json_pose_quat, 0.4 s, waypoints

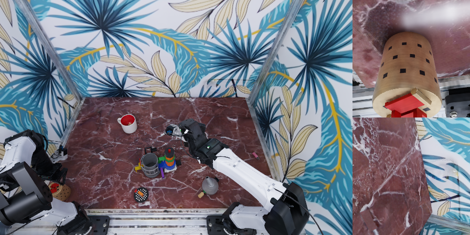R 339 -149 239, 84 -3 -54, 52 -21 83, 57. L 150 445 117, -26 3 -96, -15 -99 1, 87. Camera -109 -65 883, 62 -1 -78, 0 -100 1
{"right": {"position": [0.339, -0.149, 0.239], "rotation": [0.310, 0.688, 0.546, 0.365], "gripper": 0.057}, "left": {"position": [0.150, 0.445, 0.117], "rotation": [0.006, -0.988, 0.077, 0.132], "gripper": 0.087}}

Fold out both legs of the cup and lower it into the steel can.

{"right": {"rotation": [0.311, 0.687, 0.545, 0.366], "gripper": 0.058}, "left": {"position": [0.133, 0.448, 0.054], "rotation": [0.008, -0.990, 0.044, 0.134], "gripper": 0.088}}
